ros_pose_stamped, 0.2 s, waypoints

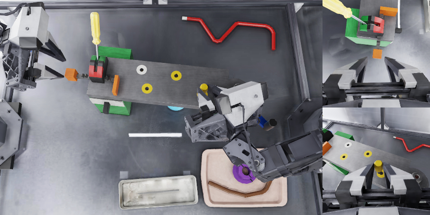R 60 -113 214, 82 35 -46, 36 -93 -6, 17. L 118 208 209, 1 -51 -86, -100 -1 0, 36. Camera -151 -22 794, 29 1 -96, 0 -100 -1
right_pose: {position: {x: 0.0604, y: -0.1132, z: 0.2141}, orientation: {x: -0.843, y: -0.143, z: -0.504, w: 0.122}}
right_gripper: {position: 0.0167}
left_pose: {position: {x: 0.1180, y: 0.2077, z: 0.2094}, orientation: {x: 0.684, y: -0.681, z: 0.187, w: 0.183}}
left_gripper: {position: 0.0359}

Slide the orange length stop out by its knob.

right_pose: {position: {x: 0.0646, y: -0.1169, z: 0.2129}, orientation: {x: -0.844, y: -0.140, z: -0.504, w: 0.121}}
right_gripper: {position: 0.0000}
left_pose: {position: {x: 0.1015, y: 0.1942, z: 0.2263}, orientation: {x: 0.739, y: -0.622, z: 0.195, w: 0.169}}
left_gripper: {position: 0.0356}
